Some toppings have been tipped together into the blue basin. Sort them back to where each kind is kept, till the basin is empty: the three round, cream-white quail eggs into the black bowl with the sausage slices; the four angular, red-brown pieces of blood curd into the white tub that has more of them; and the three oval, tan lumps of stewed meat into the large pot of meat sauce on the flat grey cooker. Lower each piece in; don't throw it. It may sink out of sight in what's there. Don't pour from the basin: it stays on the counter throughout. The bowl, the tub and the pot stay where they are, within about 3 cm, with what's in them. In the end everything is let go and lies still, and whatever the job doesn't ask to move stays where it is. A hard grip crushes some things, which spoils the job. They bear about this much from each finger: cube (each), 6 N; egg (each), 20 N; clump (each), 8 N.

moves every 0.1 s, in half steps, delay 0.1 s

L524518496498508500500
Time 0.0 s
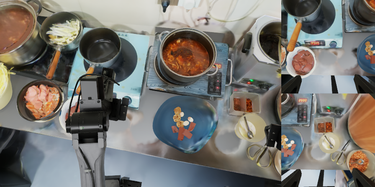C571 R610677281508587548599500483092 L475676304508587548598501482092

L548538494494518501500
L546534494496516500500
L550526494500524502500
L552522493502532502500
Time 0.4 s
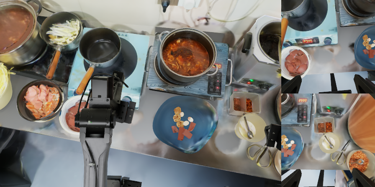C571 R610677281508587548599500483092 L480684303512590541596499474092

L565532490498544504491
L569538490496550504491
L573540489496554504490
L576546491494556505494
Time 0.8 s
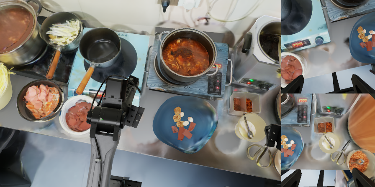C571 R610677281508587548599500483092 L488689301516592535591500458084

L580550493490556505491
L582554493490556503494
L581556491490556503492
L579554489490558505494
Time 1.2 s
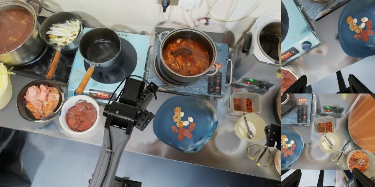C571 R610677281508587548599500483092 L500698299519595524575502433072

L581552489490558505491
L581554489490558505494
L579558485491556507492
L577558483491556507494
